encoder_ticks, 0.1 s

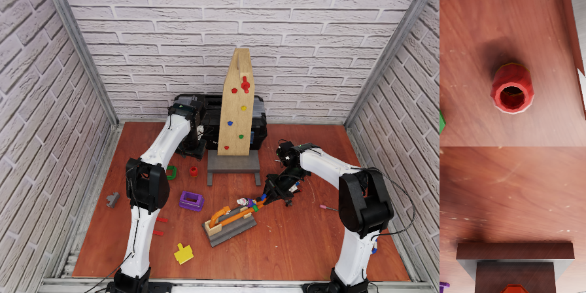R joints 18 112 80 -65 -36 78, 292 -108 74, -27 54 -80, -89 -45 0, 16. L joints -18 133 133 -86 -2 -3, 444 165 128, 8 1 -100, -26 -96 -3, 55. Camera -116 65 887, 63 -1 -78, 1 -100 1
2253,3321,2963,1306,1638,2939,16,1840,3560,3563,1073,2025,2013,55

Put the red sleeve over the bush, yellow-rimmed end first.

2250,3321,2964,1309,1641,2939,0,1848,3626,3640,1017,2038,1980,56
